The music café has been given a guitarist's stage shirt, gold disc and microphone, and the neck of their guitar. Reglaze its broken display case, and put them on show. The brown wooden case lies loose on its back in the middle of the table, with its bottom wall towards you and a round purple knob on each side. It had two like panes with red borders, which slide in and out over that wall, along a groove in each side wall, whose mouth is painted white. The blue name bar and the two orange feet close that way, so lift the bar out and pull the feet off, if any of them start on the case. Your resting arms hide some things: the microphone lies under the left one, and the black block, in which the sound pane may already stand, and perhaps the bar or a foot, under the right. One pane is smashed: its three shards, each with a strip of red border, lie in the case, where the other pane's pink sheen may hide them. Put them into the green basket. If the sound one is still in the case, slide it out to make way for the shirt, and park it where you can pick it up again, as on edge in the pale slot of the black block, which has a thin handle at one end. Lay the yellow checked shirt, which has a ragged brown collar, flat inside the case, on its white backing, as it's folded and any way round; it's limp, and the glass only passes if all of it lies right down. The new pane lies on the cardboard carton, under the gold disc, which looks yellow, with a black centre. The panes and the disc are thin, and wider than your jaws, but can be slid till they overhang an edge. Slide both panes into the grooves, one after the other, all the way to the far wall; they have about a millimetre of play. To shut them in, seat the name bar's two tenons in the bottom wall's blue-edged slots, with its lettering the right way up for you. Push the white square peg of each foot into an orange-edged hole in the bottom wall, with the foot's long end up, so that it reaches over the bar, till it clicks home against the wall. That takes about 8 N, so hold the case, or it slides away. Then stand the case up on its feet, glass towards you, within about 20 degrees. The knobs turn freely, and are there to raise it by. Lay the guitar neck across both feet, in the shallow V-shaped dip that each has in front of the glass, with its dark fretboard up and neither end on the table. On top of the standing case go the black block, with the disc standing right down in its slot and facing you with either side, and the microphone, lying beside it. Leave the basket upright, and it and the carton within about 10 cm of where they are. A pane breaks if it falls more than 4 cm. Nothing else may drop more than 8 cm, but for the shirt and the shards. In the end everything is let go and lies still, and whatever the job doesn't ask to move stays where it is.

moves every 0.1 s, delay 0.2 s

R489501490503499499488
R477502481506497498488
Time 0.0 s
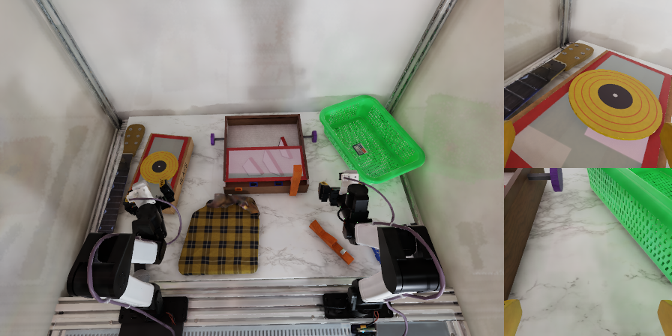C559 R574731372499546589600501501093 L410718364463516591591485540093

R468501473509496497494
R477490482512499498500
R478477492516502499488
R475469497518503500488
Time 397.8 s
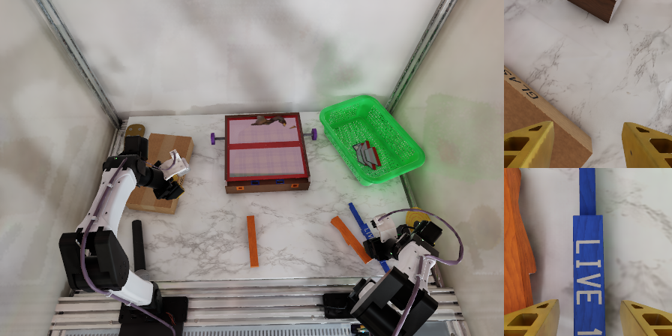C559 R598741322485587547595500531041 L440711359544585527552500415043

L506490492502503494500
L506490492501503494500
L506491492501502494500
L505491493501502495500
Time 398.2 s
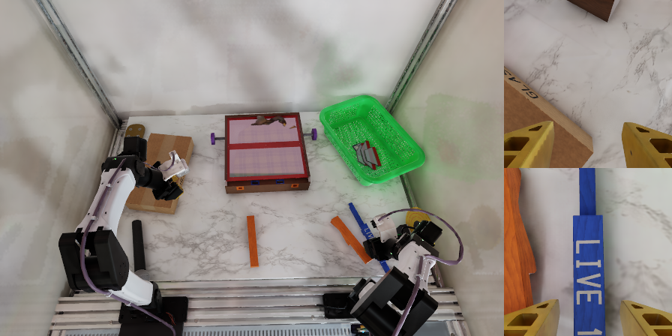C559 R598741322485587547595500531041 L440711359545585527551500414043

L503493494501501496500
L502495497
L501499498
hold
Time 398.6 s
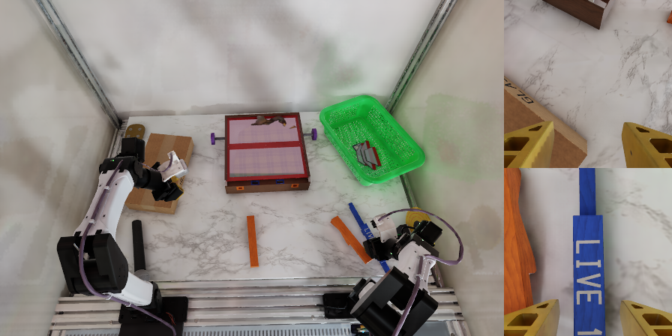C559 R598741322485587547595500531041 L441709357550582527549499413043

hold
hold
hold
R500500500500500501472
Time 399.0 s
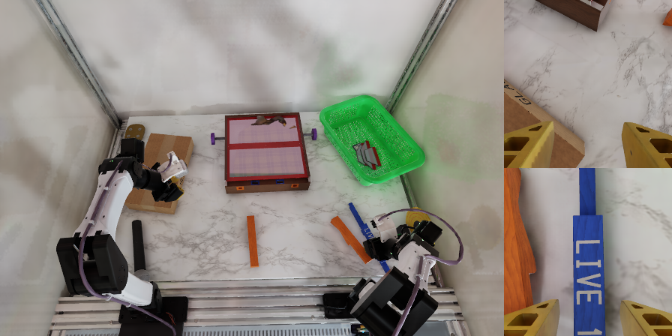C559 R598741322485587547595500531041 L442709357550582527549498413043

R500500500500500501472
R499500500500499501485
R499500501500499500494
R499500501500499500494
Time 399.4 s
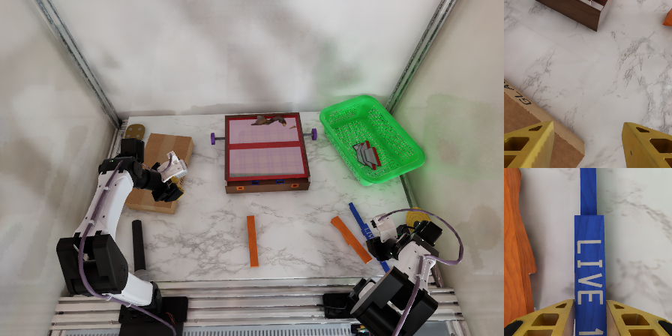C559 R598741322485587547595500531020 L442709357550582527549498413043

R500500501500499500494
R499500500
R499500499499500501490
R496499497498500502490
R495497495497500503490
R493486494496500504490
R492474492496500505490
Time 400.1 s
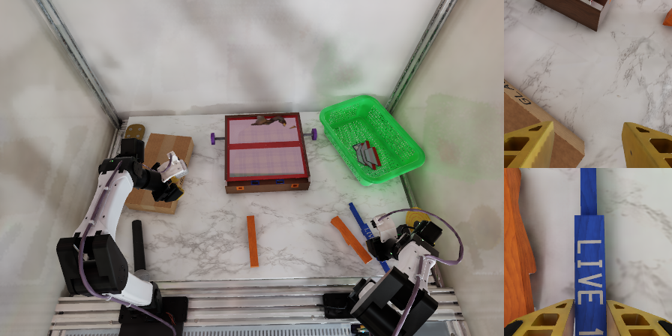C559 R598741322485587547595500531020 L442709357550582527549498413043

R493460503498498502490
R494450514501495499490
R487456524501491500490
R482467528500489501490
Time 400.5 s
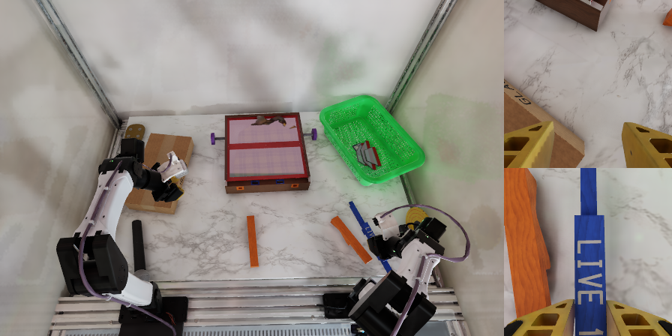C559 R596732323482587546594502534020 L442709357550582527549498413043

R478476529499488502490
R485485520498493502490
R484484521499493501490
R480483524499491501490
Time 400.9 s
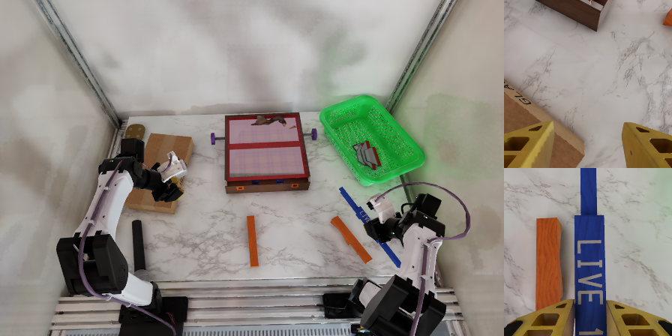C559 R590723333475586544587501549020 L442709357550582527549498413043

R473481530499487501490
R482485522499492500490
R481486520498493500490
R477487520498491500490
